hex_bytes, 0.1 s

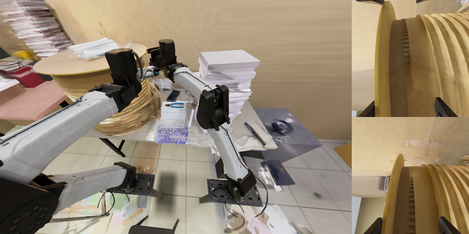R -156 192 636, -65 -1 76, -1 100 1, 64. L -218 187 464, -38 8 92, -4 99 -10, 65. Camera 566, -3 74 67, 100 3 0

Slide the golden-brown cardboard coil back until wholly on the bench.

7D57F47C77FF8457FB4FC7D28007E680484D801514
